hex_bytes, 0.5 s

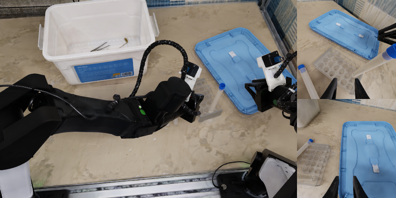R 299 596 401, -36 56 75, 90 0 43, 24. L 135 606 369, 66 47 59, 74 -25 -63, 29. Camera 714, 0 86 51, 100 0 0

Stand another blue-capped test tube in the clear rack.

800800800800800800BE18626FE8049BD4985DEAF3
